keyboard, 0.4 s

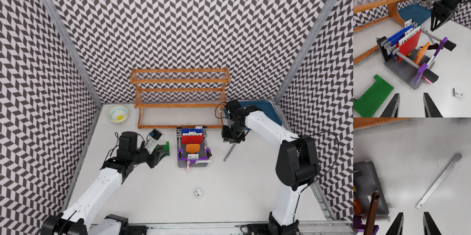R 232 780 486, -12 99 11, 98 13 -13, 28. L -71 703 394, 72 50 48, 61 -13 -78, 33. Camera 875, -2 77 64, 100 2 0

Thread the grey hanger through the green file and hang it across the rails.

R> d13 f15 w1 k2 e10 l1
